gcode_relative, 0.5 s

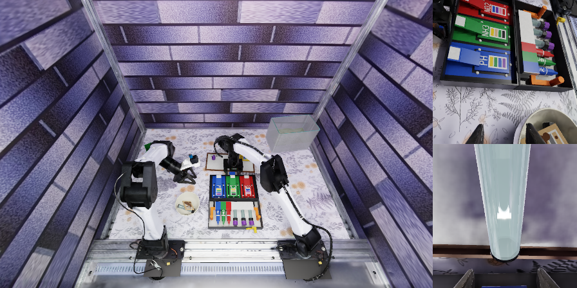R 368 -25 21, -16 -1 -99, -1 -100 1, 55. L 275 177 125, -21 -74 -64, -96 2 29, 39. Camera -143 68 886, 65 0 -76, 0 -100 0

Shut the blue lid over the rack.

T1 G91 G1 X-0.4 Y0.4 Z-0.8 A0.0 B0.0 C0.0 S54.8
T2 G91 G1 X0.0 Y0.0 Z0.0 A0.0 B0.0 C0.0 S40.2
